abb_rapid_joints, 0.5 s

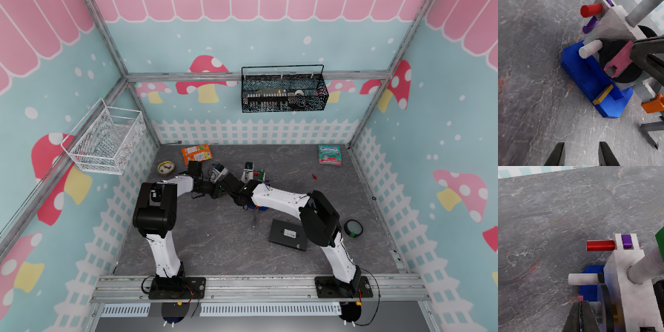R joints 55 125 101 -37 46 53, 394 41 109, 77 -15 -62, -19 -98 1, 3. L joints -5 111 64 -19 56 26, 384 136 66, 16 -84 -51, -74 -45 51, 28. Camera -125 46 876, 63 -1 -78, -1 -100 0
T_ROB_R: MoveAbsJ [54.7,125.4,100.8,-37.4,46.2,53.3], vmax, fine, tool0;
T_ROB_R: g_MoveTo 3.3;
T_ROB_L: MoveAbsJ [-4.6,111.1,64.5,-19.1,56.2,25.6], vmax, fine, tool0;
T_ROB_L: g_MoveTo 27.9;

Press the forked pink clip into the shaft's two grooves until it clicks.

T_ROB_R: MoveAbsJ [54.6,125.5,100.1,-36.6,45.4,53.0], vmax, fine, tool0;
T_ROB_R: g_MoveTo 0.0;
T_ROB_L: g_MoveTo 28.4;
